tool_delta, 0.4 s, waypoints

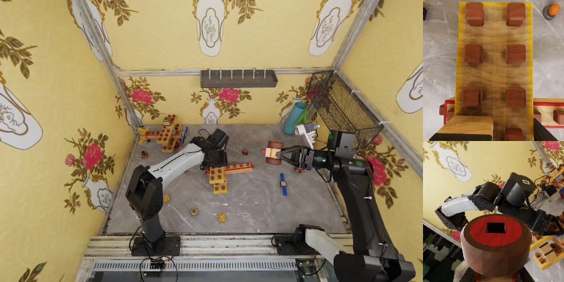R 224 488 353, -98 6 21, 19 68 71, 31. L 15 715 464, 20 92 33, 98 -21 1, 63. Camera 882, -1 76 65, 100 2 0

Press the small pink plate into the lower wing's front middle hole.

R500500500500500499469 L534509416480506492459
